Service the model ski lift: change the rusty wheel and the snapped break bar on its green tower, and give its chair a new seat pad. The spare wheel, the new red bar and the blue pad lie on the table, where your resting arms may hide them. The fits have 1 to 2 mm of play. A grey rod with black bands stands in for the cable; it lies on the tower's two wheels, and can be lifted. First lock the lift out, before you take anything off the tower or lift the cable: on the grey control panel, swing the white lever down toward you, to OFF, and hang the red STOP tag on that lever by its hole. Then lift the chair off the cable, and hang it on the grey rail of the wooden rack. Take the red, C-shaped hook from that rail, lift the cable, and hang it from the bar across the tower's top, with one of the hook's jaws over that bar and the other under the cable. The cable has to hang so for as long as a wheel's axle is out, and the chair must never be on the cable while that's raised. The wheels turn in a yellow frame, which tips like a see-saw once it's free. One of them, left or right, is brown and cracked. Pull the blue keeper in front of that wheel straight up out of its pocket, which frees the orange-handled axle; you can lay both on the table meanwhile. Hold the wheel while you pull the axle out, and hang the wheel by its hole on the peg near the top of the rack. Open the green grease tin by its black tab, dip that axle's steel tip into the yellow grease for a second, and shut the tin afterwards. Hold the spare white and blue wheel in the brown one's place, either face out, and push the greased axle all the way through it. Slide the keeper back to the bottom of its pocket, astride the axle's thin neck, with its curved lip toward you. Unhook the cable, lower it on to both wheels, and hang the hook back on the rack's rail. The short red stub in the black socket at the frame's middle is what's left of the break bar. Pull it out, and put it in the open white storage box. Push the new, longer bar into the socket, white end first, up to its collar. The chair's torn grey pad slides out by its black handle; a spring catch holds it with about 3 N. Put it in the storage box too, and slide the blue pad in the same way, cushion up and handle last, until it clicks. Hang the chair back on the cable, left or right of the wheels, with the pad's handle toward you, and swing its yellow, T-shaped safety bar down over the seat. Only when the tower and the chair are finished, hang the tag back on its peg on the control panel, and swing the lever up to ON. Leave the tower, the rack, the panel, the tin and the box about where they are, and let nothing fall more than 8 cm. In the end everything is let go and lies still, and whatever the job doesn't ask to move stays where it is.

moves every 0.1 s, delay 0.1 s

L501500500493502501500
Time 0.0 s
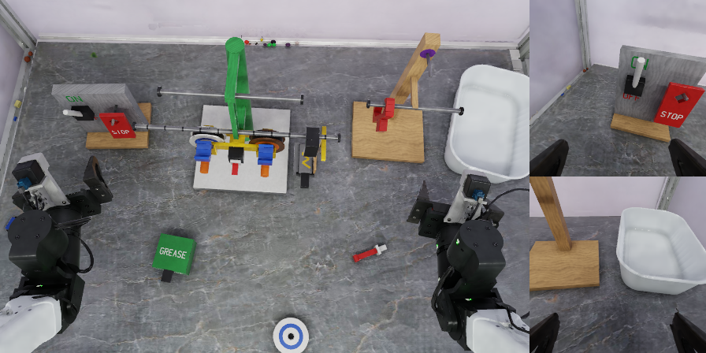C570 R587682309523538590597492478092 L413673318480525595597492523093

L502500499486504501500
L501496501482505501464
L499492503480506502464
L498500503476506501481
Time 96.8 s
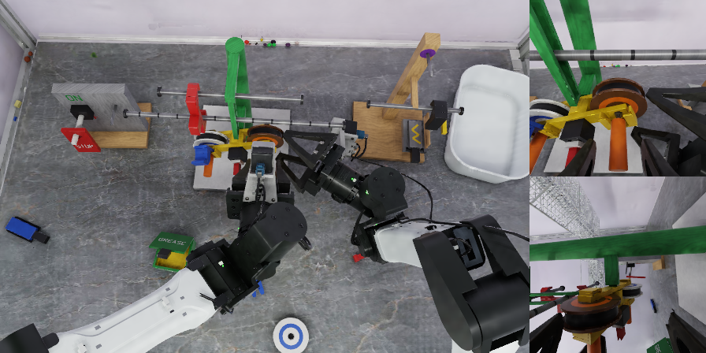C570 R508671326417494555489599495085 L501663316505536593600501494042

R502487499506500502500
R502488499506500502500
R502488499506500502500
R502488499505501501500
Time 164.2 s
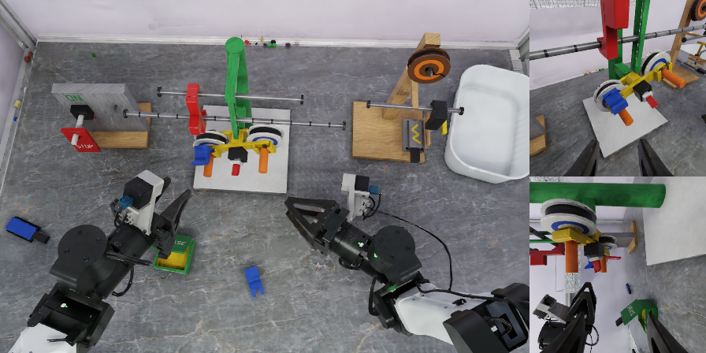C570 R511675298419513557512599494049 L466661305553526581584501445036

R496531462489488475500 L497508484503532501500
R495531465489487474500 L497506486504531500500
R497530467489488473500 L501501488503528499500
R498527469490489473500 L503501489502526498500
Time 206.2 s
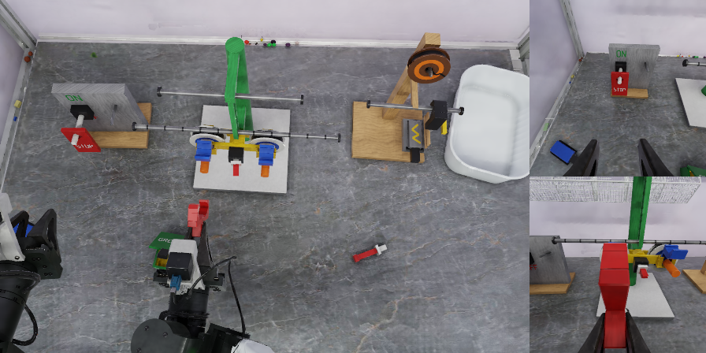C570 R481663287506504600600499494014 L416653292494542590600501506036

R559501507500497504490
R557503520500496504490
R555504526501494503490
R549502529501493502490 L504510493489497499500
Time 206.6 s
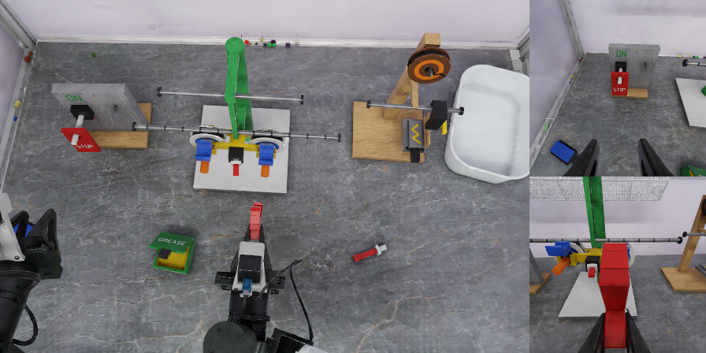C570 R505664290509505599600500491014 L416653292494542590600501506036

R545501531502492502490 L507520485479494497500
R541499535502491502490 L520517482471497498508
R540499538502490501490 L529515480466500498508
R538500540502490500490 L535515479463502499500
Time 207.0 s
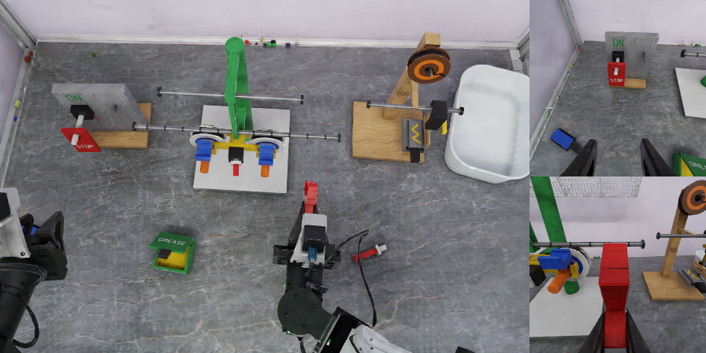C570 R526666301510506599600500490014 L422653290496558581600501504044

R536500541502490500490 L536518477461502500500
R533503544501490500490 L536526475459503501500
R532505548501490499490 L535529473458503502500
R531509549499492499490 L536533472458503502500
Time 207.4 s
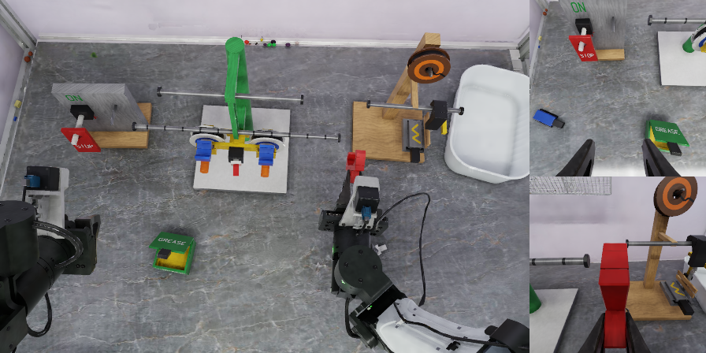C570 R545666315512506599599500488014 L436655288501583556600502494044

R530513550498494498490 L538532470459504501500
R513512546498493498490 L539534471460504501500
R500513542497492498490 L539536471460504501500
R490510538499492499490 L539541477463504502500
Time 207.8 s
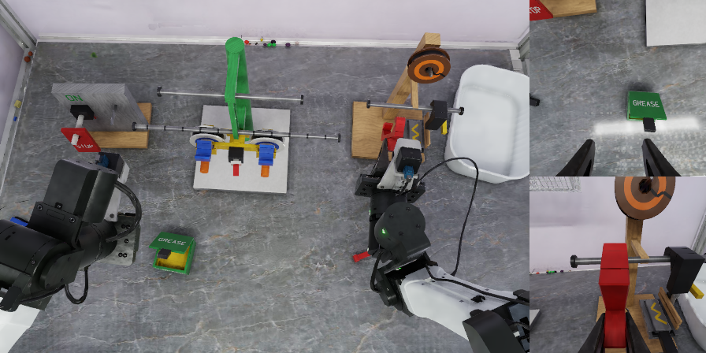C570 R558667329515506599599500485014 L449664285501597524599502487044

R488507537500493500490 L538544481466505502500
R490512526501494500490 L526544482475503502500
R493518515502495500490 L514541480483501502500
R493532502498495499490 L503533477488499502500
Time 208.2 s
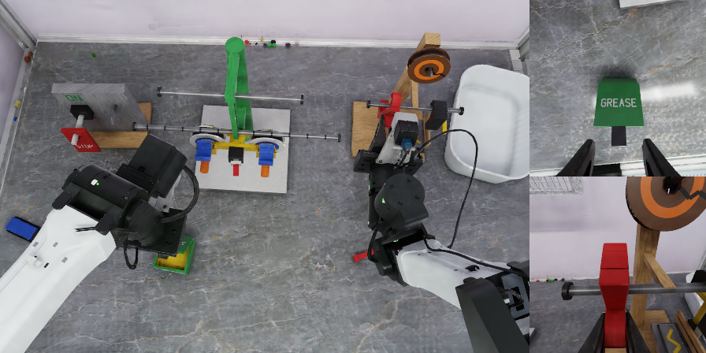C570 R557668338512505599599501488014 L459677285500600501598500481044

R492538496496495498490 L498530476490499502500
R493529495497496499490 L498522479491499502500
R494520496499496499490 L498516482492500502500
R495512498499497499490 L497506485492500502500
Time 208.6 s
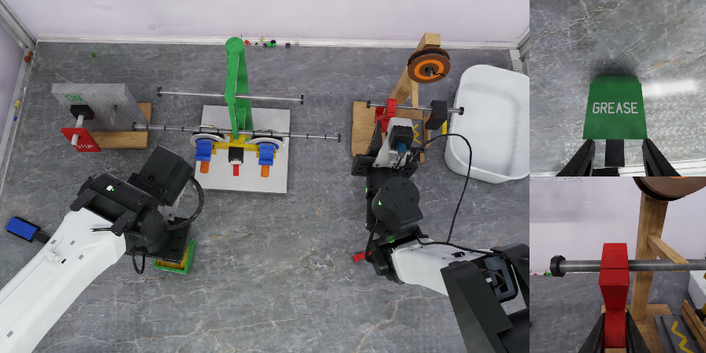C570 R557672338511505599599501489014 L459682283500600499598500482044

R497503501499497500490 L494502486492501502500
R496504501 L494502485492501502500
R495504500499497499490 L495502485492501502500
R495504501499497499490 L495503485492500502500
